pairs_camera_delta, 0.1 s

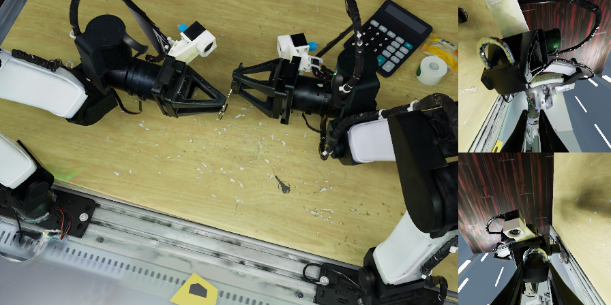R 19 -114 811, -97 -21 15, 2 51 86, 32. L -18 -77 776, 94 31 -15, -7 -28 -96, 14. Camera 854, 0 -44 -90

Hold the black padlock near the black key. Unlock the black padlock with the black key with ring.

R: position x=+0 y=-7 z=-9 rotation rx=+2.8 ry=-0.3 rz=+0.6 grip=-32 | L: position x=+4 y=-3 z=+3 rotation rx=-0.7 ry=-0.5 rz=+0.2 grip=-14
